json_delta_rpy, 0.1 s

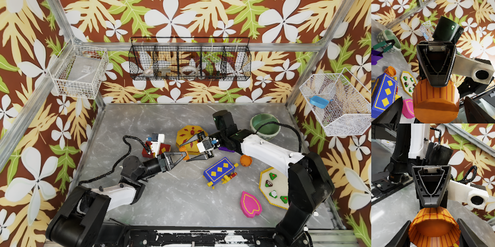R 259 59 243, -33 93 -17, 80 37 48, 55. L 253 71 237, 33 -93 15, -49 -4 87, 78. Camera -117 59 888, 63 0 -78, 0 -100 0

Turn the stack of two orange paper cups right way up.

{"right": {"rotation": {"roll": -0.1, "pitch": 0.1, "yaw": 0.0}, "grip": 0.55}, "left": {"position": {"x": -5.1, "y": 16.2, "z": -3.7}, "rotation": {"roll": 0.3, "pitch": 0.1, "yaw": 0.1}}}
